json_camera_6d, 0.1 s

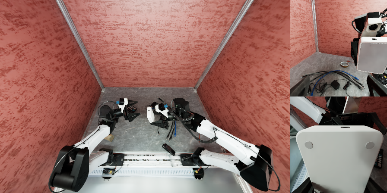R 46 136 553, -96 18 23, 3 -72 69, 69. L -54 77 587, 97 -24 8, 23 71 -66, 92. Camera 800, 1 -64 -77
{"right": {"position": [0.046, 0.136, 0.553], "rotation": [-0.289, -0.670, -0.683, 0.030, -0.720, 0.694], "gripper": 0.069}, "left": {"position": [-0.054, 0.077, 0.587], "rotation": [-0.097, -0.661, -0.744, 0.231, 0.712, -0.663], "gripper": 0.092}}

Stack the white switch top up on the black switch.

{"right": {"position": [0.049, 0.125, 0.535], "rotation": [-0.214, -0.635, -0.742, 0.007, -0.760, 0.649], "gripper": 0.054}, "left": {"position": [-0.041, 0.092, 0.539], "rotation": [-0.155, -0.627, -0.764, 0.089, 0.761, -0.643], "gripper": 0.092}}
